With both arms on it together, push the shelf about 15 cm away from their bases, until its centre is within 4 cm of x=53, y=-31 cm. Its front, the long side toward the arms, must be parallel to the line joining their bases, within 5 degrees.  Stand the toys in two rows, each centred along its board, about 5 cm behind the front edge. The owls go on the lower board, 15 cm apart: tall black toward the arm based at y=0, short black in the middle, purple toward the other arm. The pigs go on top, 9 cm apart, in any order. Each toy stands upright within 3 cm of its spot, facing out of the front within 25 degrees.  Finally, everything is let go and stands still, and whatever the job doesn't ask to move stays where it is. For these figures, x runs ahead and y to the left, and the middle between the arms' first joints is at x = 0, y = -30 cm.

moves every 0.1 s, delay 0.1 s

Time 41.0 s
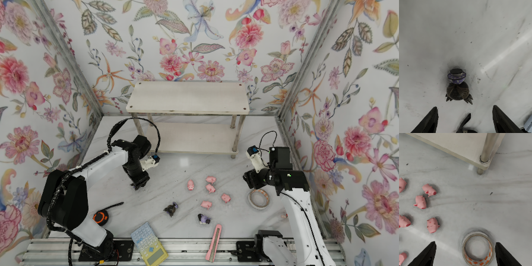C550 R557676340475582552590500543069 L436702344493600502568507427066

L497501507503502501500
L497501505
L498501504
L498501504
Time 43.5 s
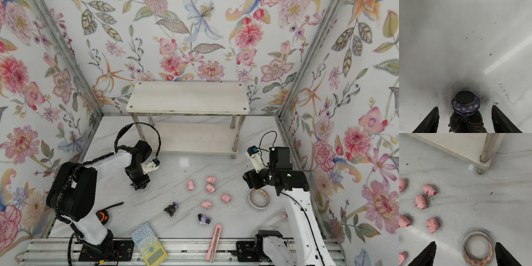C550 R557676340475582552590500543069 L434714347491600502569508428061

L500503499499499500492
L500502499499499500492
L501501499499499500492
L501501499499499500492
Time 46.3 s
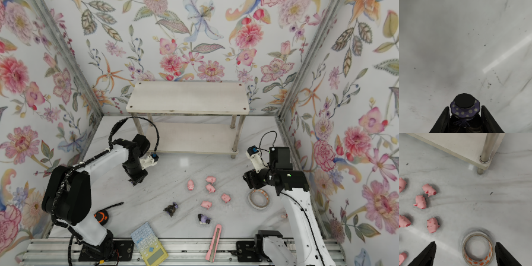C550 R557676340475582552590500543069 L434704347491600502570508429038

hold
L501502506500508500500
L502502513501515499500
L503504518501521499500
L503507521501525499500
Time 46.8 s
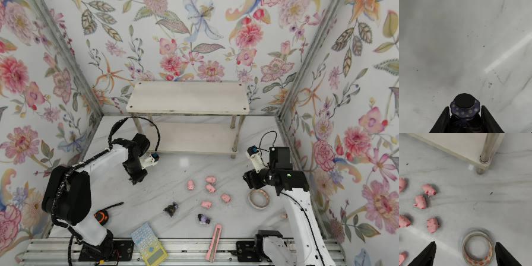C550 R557676340475582552590500543069 L435703349492600504563508423038

L504509521501527499500
L504510521501528499500
L504515516501522499500
L504519512501516499500
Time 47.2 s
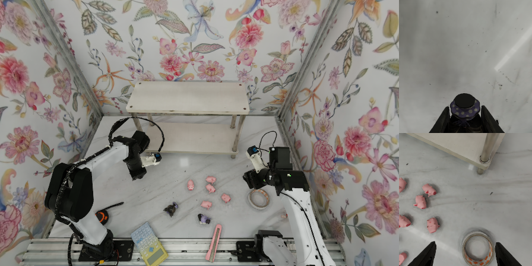C550 R557676340475582552590500543069 L435704354493600507544509411038

L503522508500511499500
L502524504499507500500
L501524500498505500500
L500524499498503500500
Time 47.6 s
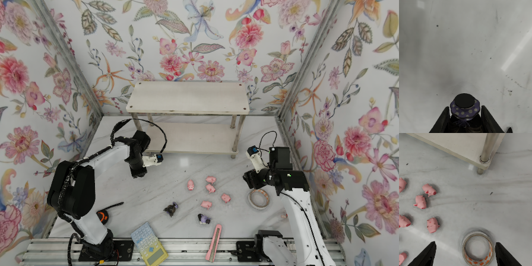C550 R557676340475582552590500543069 L435707356494599509538511408038

L500521499498502500500
L500520499
L500521499
L500521497498502500500
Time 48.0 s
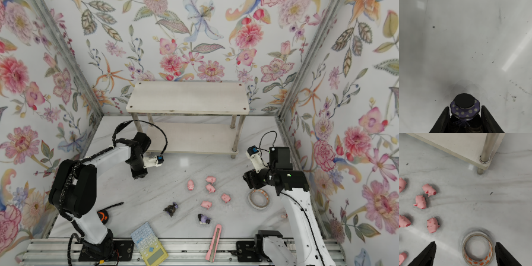C550 R557676340475582552590500543069 L435709356494599510538511408038

L500518497497502500500
L500516497497502500500
L500513498498502500500
L500513498
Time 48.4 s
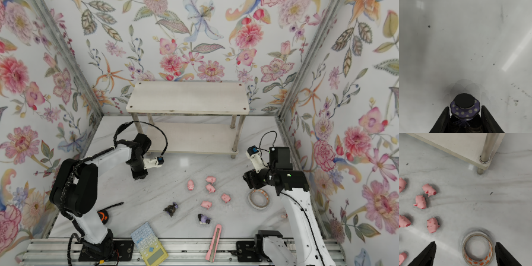C550 R557676340475582552590500543069 L435711356494599509538511408038

L500512498
L500512497497502500500
L500511497497502500500
L500508497
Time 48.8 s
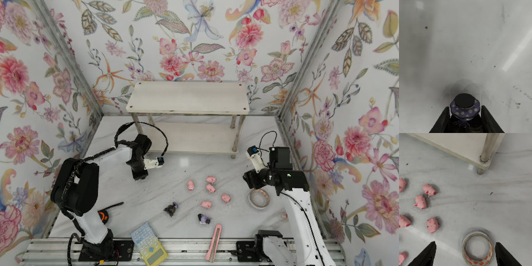C550 R557676340475582552590500543069 L435713356494600508536509407038

L500504498
L500500500
hold
hold
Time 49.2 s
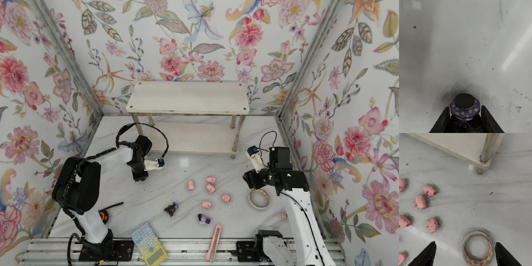C550 R557676340475582552590500543069 L435714356495600507536508407038

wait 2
L500499500500500500529
L500499500500500500529
L500499500500500500518
hold
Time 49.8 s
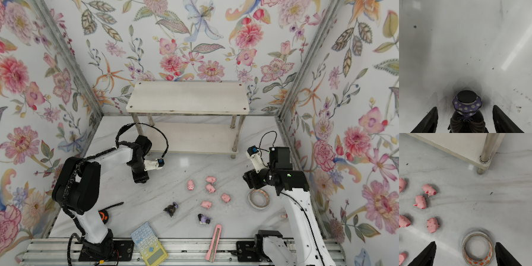C550 R558676340475582552590500543069 L435714356495600507536508407067

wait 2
L500490500
L501481499
L502468498501497500500
L502458496501495499500
L501463492500487498500
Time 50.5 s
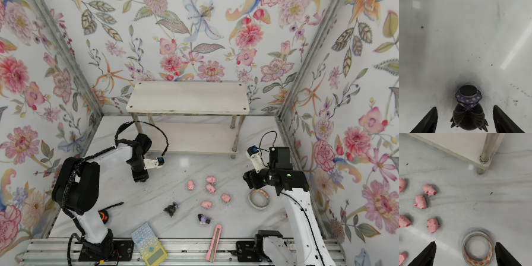C550 R558676340475582552590500543069 L436709356495600507537508407067

L500472488499479497500
L499486484497474497500
L498493484496471497500
L498494486498470497500
